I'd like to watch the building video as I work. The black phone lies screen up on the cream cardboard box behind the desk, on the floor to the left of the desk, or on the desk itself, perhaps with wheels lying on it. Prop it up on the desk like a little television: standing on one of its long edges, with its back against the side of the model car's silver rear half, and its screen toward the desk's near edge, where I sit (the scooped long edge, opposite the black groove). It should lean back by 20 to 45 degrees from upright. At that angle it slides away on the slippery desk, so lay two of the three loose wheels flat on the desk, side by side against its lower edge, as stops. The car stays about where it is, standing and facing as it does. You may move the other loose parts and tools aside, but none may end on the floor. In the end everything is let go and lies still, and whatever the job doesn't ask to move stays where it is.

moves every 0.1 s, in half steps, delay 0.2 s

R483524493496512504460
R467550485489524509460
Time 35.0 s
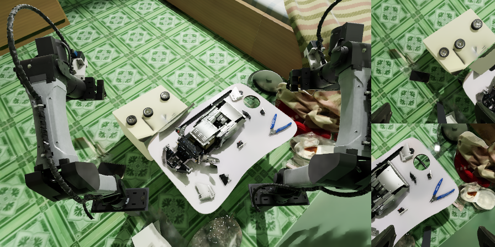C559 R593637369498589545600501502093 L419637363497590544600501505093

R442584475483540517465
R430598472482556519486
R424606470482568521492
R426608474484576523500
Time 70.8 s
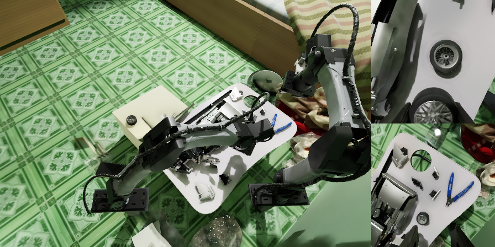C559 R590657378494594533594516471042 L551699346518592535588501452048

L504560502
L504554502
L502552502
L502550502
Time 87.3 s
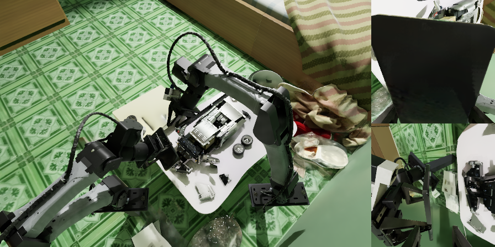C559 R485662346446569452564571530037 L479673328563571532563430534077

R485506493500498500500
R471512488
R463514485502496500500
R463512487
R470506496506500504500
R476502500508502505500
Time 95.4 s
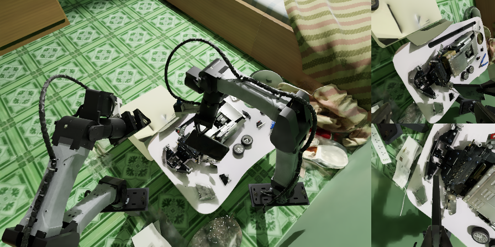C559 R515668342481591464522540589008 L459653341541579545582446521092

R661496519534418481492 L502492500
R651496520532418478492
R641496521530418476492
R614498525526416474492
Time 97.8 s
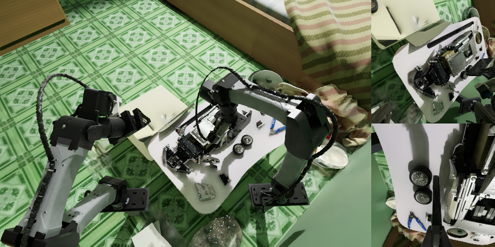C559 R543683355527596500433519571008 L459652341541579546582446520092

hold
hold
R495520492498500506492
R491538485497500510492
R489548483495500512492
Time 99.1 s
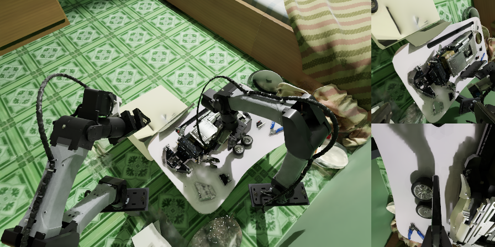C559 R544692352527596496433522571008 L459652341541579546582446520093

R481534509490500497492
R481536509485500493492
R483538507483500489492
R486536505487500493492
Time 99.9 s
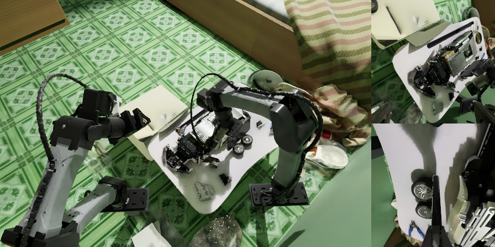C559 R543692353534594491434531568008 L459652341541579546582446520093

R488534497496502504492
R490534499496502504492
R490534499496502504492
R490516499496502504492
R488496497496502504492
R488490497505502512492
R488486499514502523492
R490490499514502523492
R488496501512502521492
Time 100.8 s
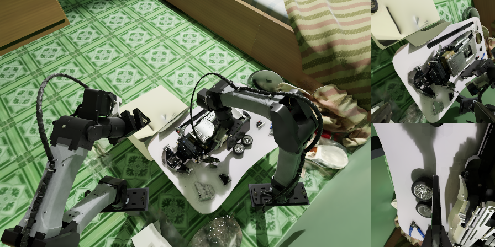C559 R543692352531595493433528569008 L459652341541579546582446520093

R483508507507500515492
R485516507505500510492
R488518505503500510492
R488520505503500508492
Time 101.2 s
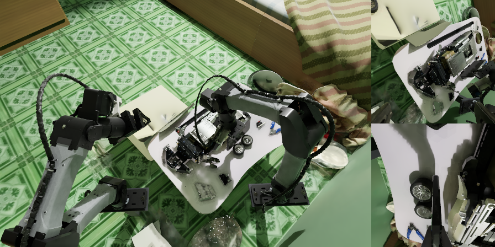C559 R543692352528596495432523570008 L459652341541579546582446520093

R488526505503500508492
R488528505501502508492
R488530505501502508492
R488532505501502508492
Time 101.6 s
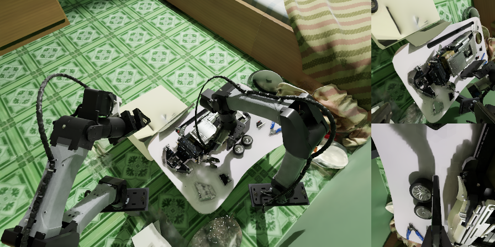C559 R543692352527596496432522570008 L459652341541579546582446520093

R486532505501500508492
R486532505501502508492
R486532505502502506492
R488530505502502506492
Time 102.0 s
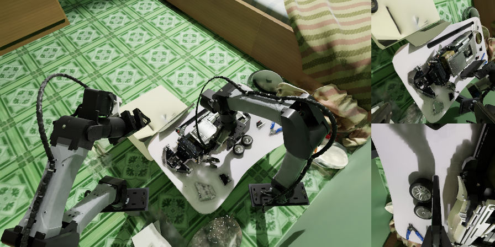C559 R543692352527596497432522570008 L459652341541579546582446520093

R488530505500502506492
R488530505500502506492
R488530505499502508492
R486532505501502508492
R486514505501502508492
R488498505500502506492
R486488505500502506492
R486478505500502506492
R488480505500502506492
R490486503500502506492
R492492499
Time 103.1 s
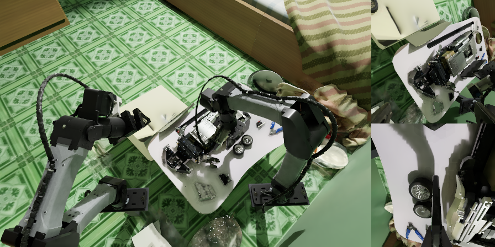C559 R542690353526597497431521570008 L459652341541579546582446520093

R494494500
R492494501
R492494501
R492494503
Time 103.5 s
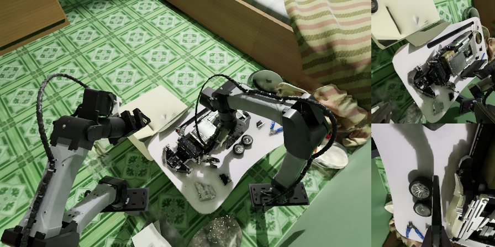C559 R542690352526597496431521570008 L459652341541579546582446520093

R494494504
R498496502
hold
hold
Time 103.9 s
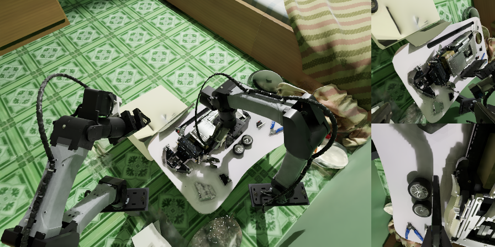C559 R541690353524597496432520570008 L459652341541579546582446520093

hold
R500506500
R500514502
R500522502
R500528502
R500528500
R500528500
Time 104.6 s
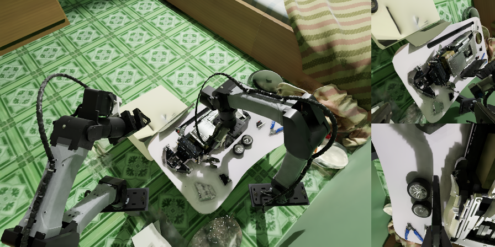C559 R541690353524597496432519570008 L459652341541579546582446520093

R498530502
R500530500
R500530500
R500530500
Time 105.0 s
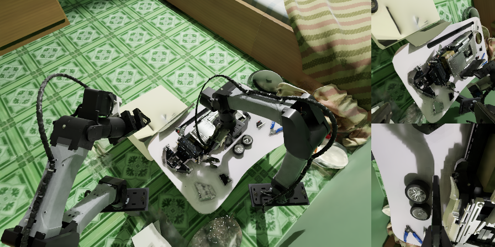C559 R541692353523597497432519570008 L459652341541579546582446520093

R500528500
R500528500
R502524498
R502522498
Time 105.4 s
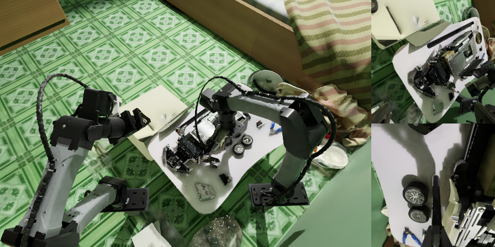C559 R541694353523597497431518571008 L459652341541579546582446520093

R502520498
R502518498
R502518498
R502518498
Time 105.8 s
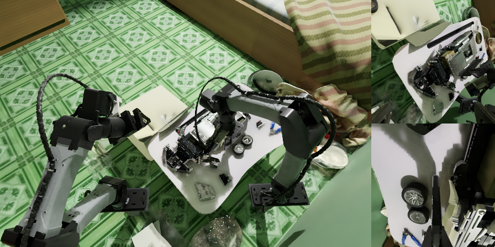C559 R541694353523597497431518571008 L459652341541579546582446520093

R502516498
R500510500
hold
hold
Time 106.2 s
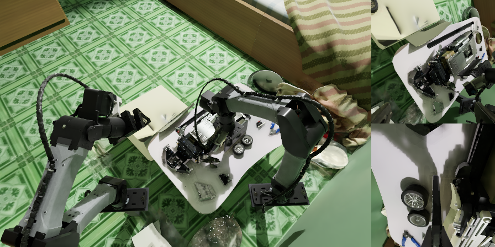C559 R541696353524597496432520570008 L459652341541579546582446520093

hold
R498504500496500496492
R498504500491500491492
R496504498487500487492
R494502494483500487492
R497502492485500489492
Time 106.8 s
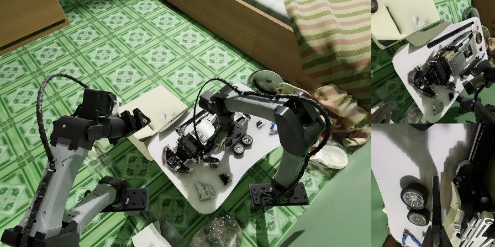C559 R541696354528596495432524570008 L459652341541579546582446520093

R501502492487500491492
R503502490489500493492
R503502488490500495492
R503502488492500495492
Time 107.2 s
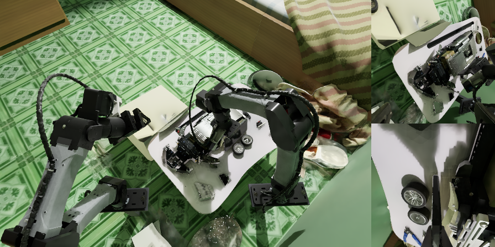C559 R541697354532594491433529569008 L459652341541579546582446520093

R501502488492500497492
R503502488492500497492
R503502488494500498492
R501502490
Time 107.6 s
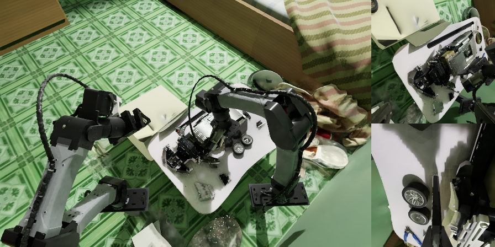C559 R541697354533594489434531568008 L459652341541579546582446520093

R499502492
R498502494
R498500496
R498500496
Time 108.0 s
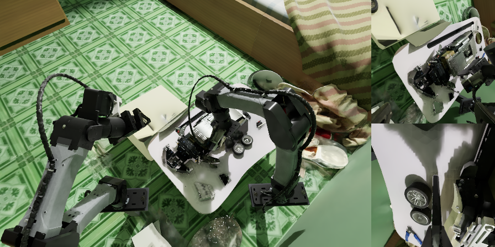C559 R542697353534594489434532568008 L459652341541579546582446520093

R498500496498502500514
R498500496498502500513
R498500496498502500511
R502494502
R501488508
R499486512
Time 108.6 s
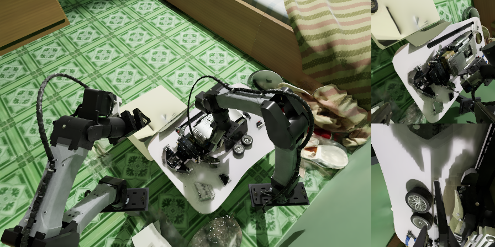C559 R541698352533593485435534568021 L459652341541579546582446520093

R493482515
R488480521
R486480523
R488480521
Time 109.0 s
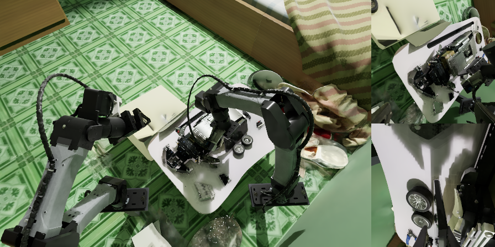C559 R540697353532593485435533568021 L459652341541579546582446520093

R493472517506498500500
R497464512508498503500
R499446508512498505500
R499426508515498509500
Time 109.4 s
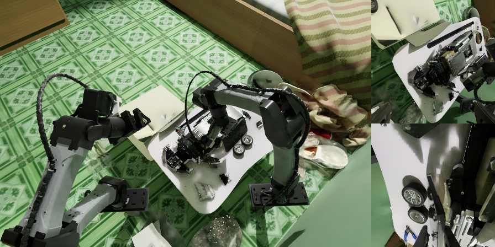C559 R538695355532594486435533568021 L459652341541579546582446520093

R499402510521498516500
R497386512525498518500
R499394510523500518500
R499406508519500514500
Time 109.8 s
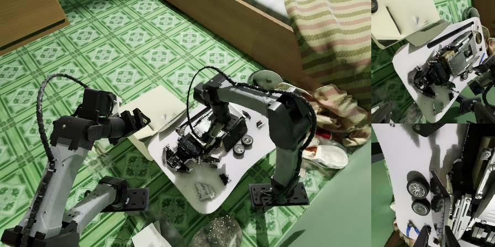C559 R538685355527596491433526570021 L459652341541579546582446520093

R504440506513500509500
R504462506510500505500
R502476506508498503500
R499478510510498505500
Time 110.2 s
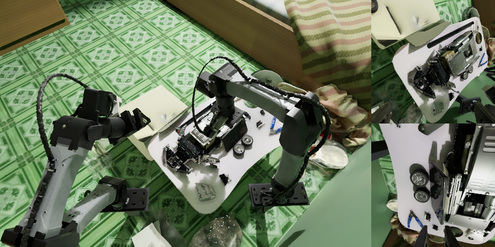C559 R538676355523597495432520571021 L459652341541579546582446520093

R497480512510500505500
R497480512511500507500
R497482512510500505500
R499486510510500505500
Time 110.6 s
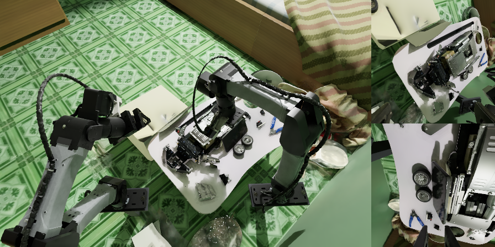C559 R538675355523597495432520571021 L459652341541579546582446520093

R499492510506500502500
R499498508
R500502506
R498502504
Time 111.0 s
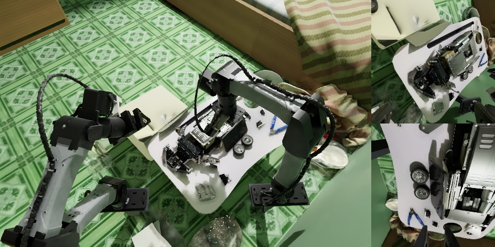C559 R538673355522598498432517571021 L459652341541579546582446520093

R498504504
R498504502
hold
hold
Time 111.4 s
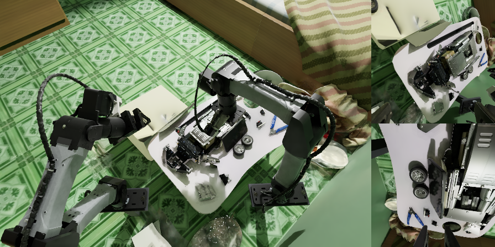C559 R538673356521598499431516571021 L459652341541579546582446520093

hold
hold
hold
hold
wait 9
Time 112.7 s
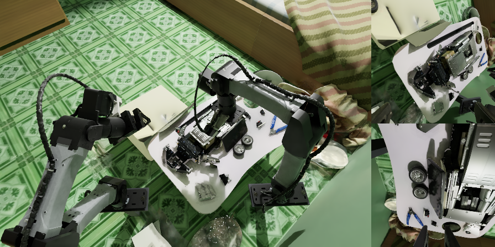C559 R538673356521598499431516571021 L459652341541579546582446520093

hold
hold
hold
hold
